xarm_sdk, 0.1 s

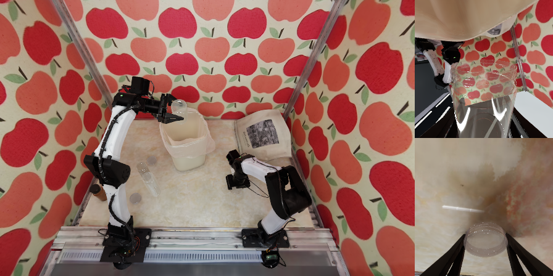R 234 -198 16, -1 1 -100, 15 -99 -1, 64. L 396 65 398, 2 -97 -23, 94 -6 32, 62. Camera -146 -42 877, 64 0 -77, 1 -100 1
right.set_servo_cartesian([234.4, -198.4, 16.0, -179.2, 0.3, 8.7])
right.set_gripper_position(582)
left.set_servo_cartesian([396.1, 65.3, 397.6, 125.8, 66.6, 34.6])
left.set_gripper_position(558)

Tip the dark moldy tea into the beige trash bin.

right.set_servo_cartesian([231.3, -201.1, 13.1, -180.2, 1.2, 8.4])
right.set_gripper_position(475)
left.set_servo_cartesian([398.2, 64.3, 390.6, 129.0, 68.3, 37.0])
left.set_gripper_position(447)
